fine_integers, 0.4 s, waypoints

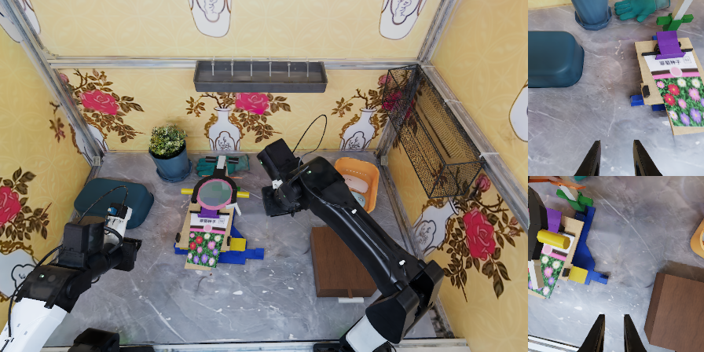R 300 -117 279, 43 12 -90, 22 -98 -2, 17. L 237 257 202, 69 -14 -71, -20 -98 0, 29. Camera -133 -62 902, 64 -2 -76, -2 -100 1
30003,-11704,27873,-29720,-3193,-6946,1704,23700,25674,20188,28209,-2851,11684,2937

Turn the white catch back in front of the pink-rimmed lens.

29714,-18686,27171,-30067,-3363,-6747,1786,23662,25650,20156,28306,-2932,11551,3018
